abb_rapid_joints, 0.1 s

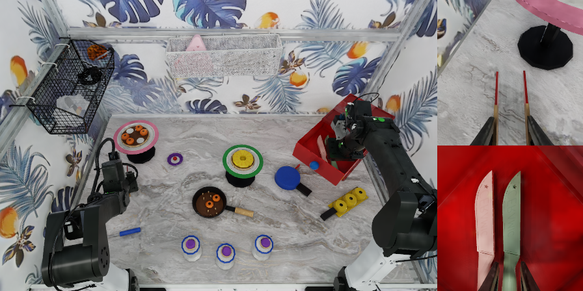R joints -5 100 93 -64 -1 -3, 396 -336 174, 34 -1 -94, -2 -100 0, 24. L joints 11 88 36 11 -6 -4, 380 396 61, 71 25 -66, 30 -95 -3, 37. Camera -116 58 874, 62 -1 -78, -1 -100 1
T_ROB_R: MoveAbsJ [-4.6,99.8,93.1,-63.6,-1.4,-3.5], vmax, fine, tool0;
T_ROB_R: g_MoveTo 24.1;
T_ROB_L: MoveAbsJ [11.2,88.4,35.8,11.1,-6.2,-3.6], vmax, fine, tool0;
T_ROB_L: g_MoveTo 36.7;

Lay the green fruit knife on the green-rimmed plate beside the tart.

T_ROB_R: MoveAbsJ [-4.8,100.2,92.8,-63.6,-1.9,-4.0], vmax, fine, tool0;
T_ROB_R: g_MoveTo 23.3;
T_ROB_L: MoveAbsJ [6.1,85.0,42.0,-4.2,-4.9,-2.5], vmax, fine, tool0;
T_ROB_L: g_MoveTo 35.7;
